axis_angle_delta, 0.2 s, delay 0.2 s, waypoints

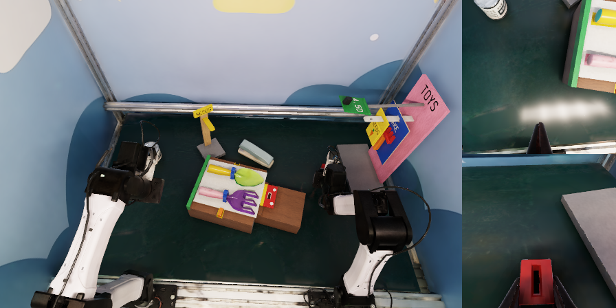R 462 -317 29, 83 -14 -54, -16 -99 2, 28. L 250 274 235, 37 -3 -93, -9 -100 -1, 0. Camera -100 17 963, 56 4 -83, 4 -100 -1

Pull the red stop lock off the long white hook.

right position: -0.4 -0.1 -0.2; rotation: 0.73 -0.63 -0.28 1.1; gripper: 1.7
left position: 0.1 0.0 0.0; rotation: -0.73 0.57 -0.38 0.4
